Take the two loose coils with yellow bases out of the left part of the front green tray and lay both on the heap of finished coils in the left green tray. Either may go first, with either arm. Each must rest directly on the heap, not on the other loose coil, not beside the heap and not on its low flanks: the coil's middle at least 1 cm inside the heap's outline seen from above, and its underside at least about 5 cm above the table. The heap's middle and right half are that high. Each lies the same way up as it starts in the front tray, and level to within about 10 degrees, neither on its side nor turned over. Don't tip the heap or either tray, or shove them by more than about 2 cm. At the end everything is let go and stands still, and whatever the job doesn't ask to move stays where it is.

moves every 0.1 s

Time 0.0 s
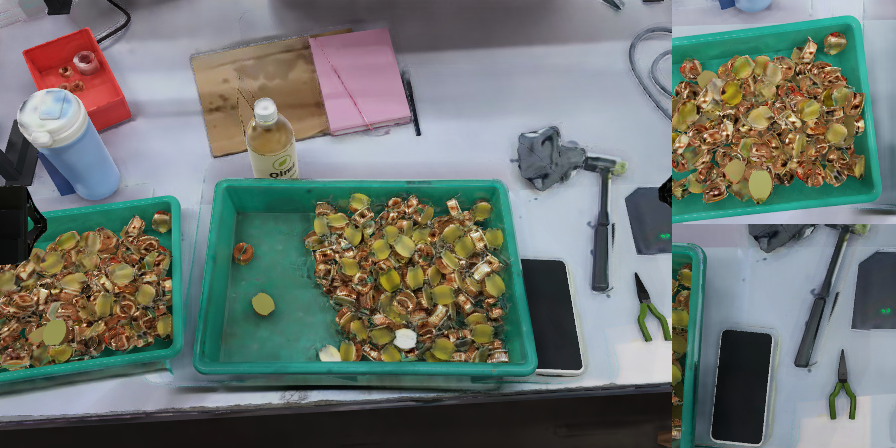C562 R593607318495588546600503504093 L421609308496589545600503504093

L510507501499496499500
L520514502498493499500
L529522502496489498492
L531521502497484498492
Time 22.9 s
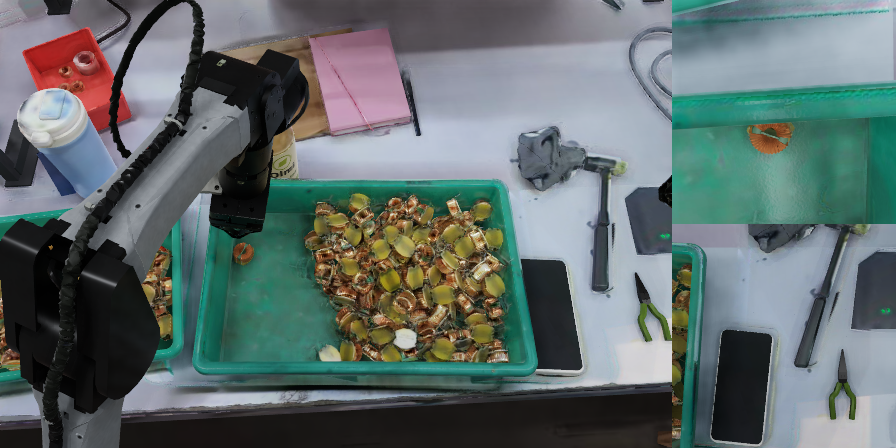C562 R593607318495588546600503504093 L471657336481598502506499600057

L501518493497499502500
L501517493497499502500
L501514494497499502500
L500511494497499502500
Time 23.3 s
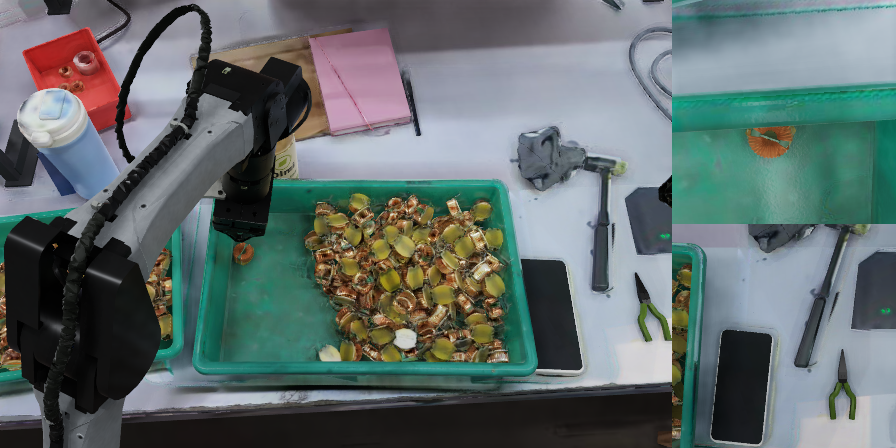C562 R593607318495588546600503504093 L471659336481598502506499600057

L499510493497499502500
L499509493497499502500
L499509492496499502500
L499508492496499502500
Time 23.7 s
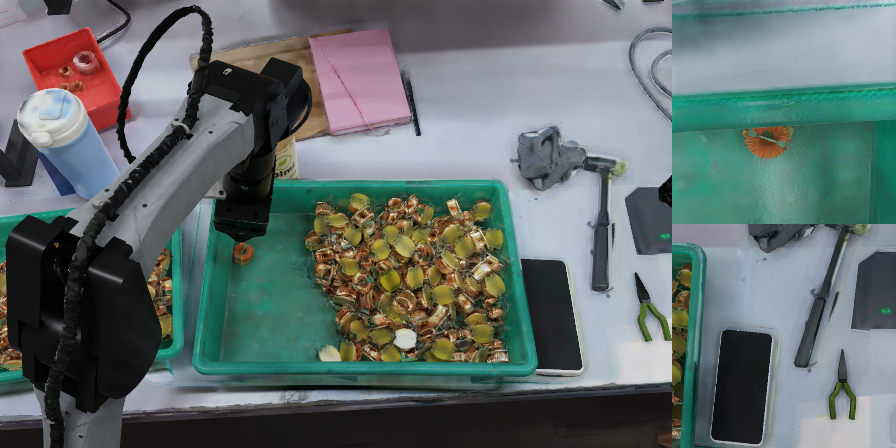C562 R593607318495588546600503504093 L471660337481598502506499600057

L499508492496499502500
L499508492497499502500
L499507492497499502500
L499507492497499502500
L498507492496499502500
L498507492496499502500
L498507492496499502500
L498507492496499502500
L498507492496499502500
L498506492497499502500
L499505492497500502500
L499503493
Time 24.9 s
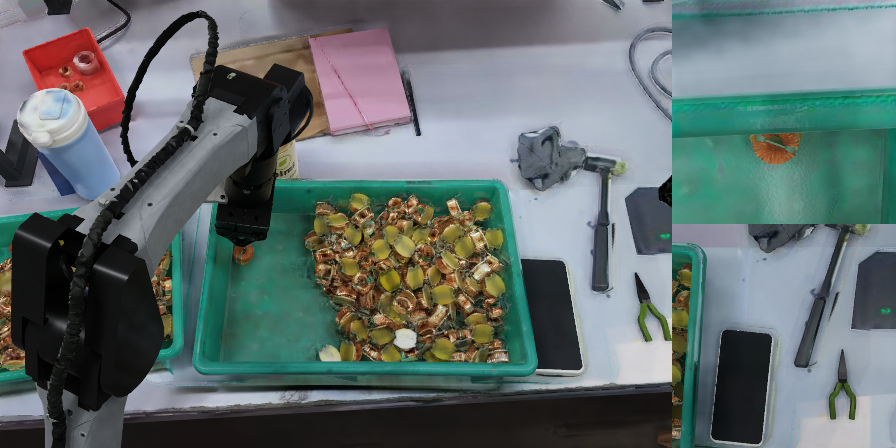C562 R593607318495588546600503504093 L471661336480598500505501600057

L499500496
L498501496
L498500496
L498501496
L498501497
L498500497
L498500497
L494511497
L489522497
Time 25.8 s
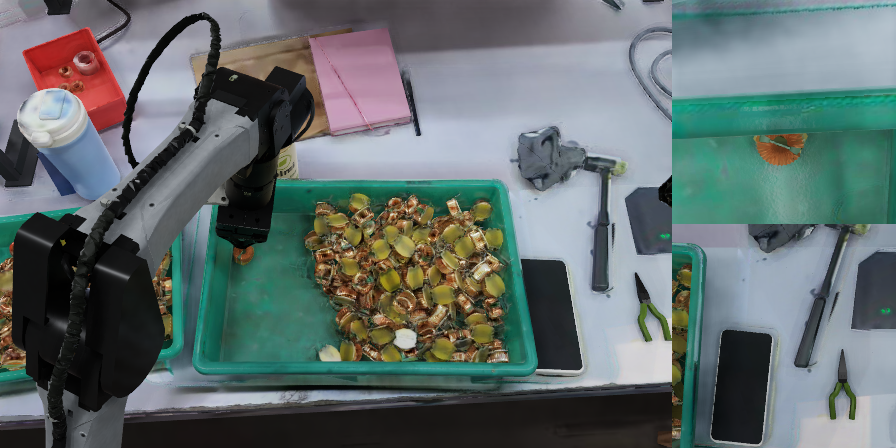C562 R593607318495588546600503504093 L471663334479598498506503600057

L489532498
L492529503
L495523509505500498500
L497514511505500498500
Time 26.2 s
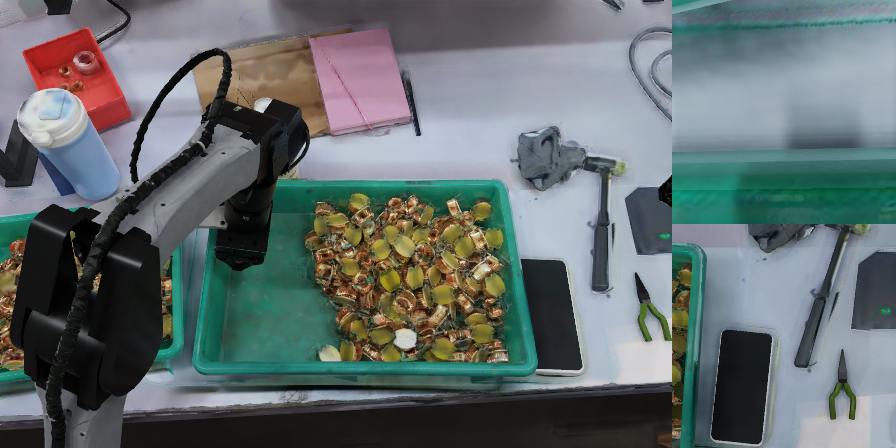C562 R593607318495588546600503504093 L469674332478597495505506600057

L499511510505501498500
L499510509504501498500
L498513506
L498512505
